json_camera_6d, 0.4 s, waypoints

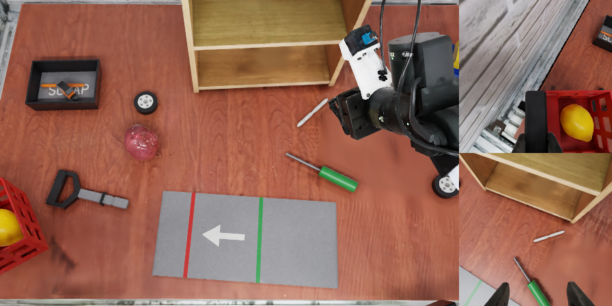R 192 -87 688, -27 -25 93, 91 -39 16, 50. L -487 122 591, -33 -27 91, 86 -48 17, 18. Camera 855, 0 -37 -93
{"right": {"position": [0.192, -0.087, 0.688], "rotation": [-0.323, -0.884, -0.338, 0.906, -0.392, 0.160], "gripper": 0.050}, "left": {"position": [-0.487, 0.122, 0.591], "rotation": [-0.386, -0.837, -0.388, 0.862, -0.477, 0.171], "gripper": 0.018}}

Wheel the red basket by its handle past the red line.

{"right": {"position": [0.191, -0.087, 0.688], "rotation": [-0.323, -0.884, -0.338, 0.906, -0.392, 0.160], "gripper": 0.051}, "left": {"position": [-0.488, 0.132, 0.615], "rotation": [-0.382, -0.841, -0.384, 0.864, -0.472, 0.174], "gripper": 0.000}}
